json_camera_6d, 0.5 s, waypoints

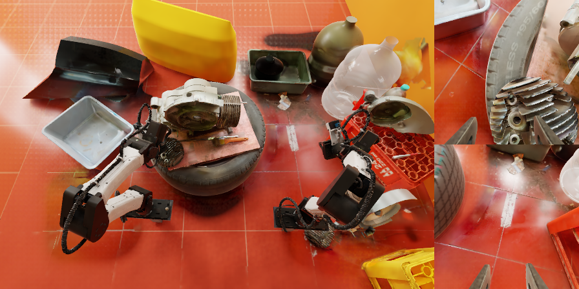R 456 -6 969, -12 -29 95, 97 -24 5, 35. L -266 13 959, -22 -4 97, 83 -53 17, 56. Camera 1176, 0 -46 -89
{"right": {"position": [0.456, -0.006, 0.969], "rotation": [-0.215, -0.927, -0.308, 0.970, -0.240, 0.045], "gripper": 0.035}, "left": {"position": [-0.266, 0.013, 0.959], "rotation": [-0.515, -0.844, -0.150, 0.828, -0.535, 0.167], "gripper": 0.056}}

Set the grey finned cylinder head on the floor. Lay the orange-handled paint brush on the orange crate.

{"right": {"position": [0.366, -0.034, 0.962], "rotation": [-0.555, -0.727, -0.404, 0.738, -0.655, 0.163], "gripper": 0.037}, "left": {"position": [-0.192, 0.015, 0.938], "rotation": [-0.715, -0.652, -0.254, 0.635, -0.757, 0.155], "gripper": 0.057}}
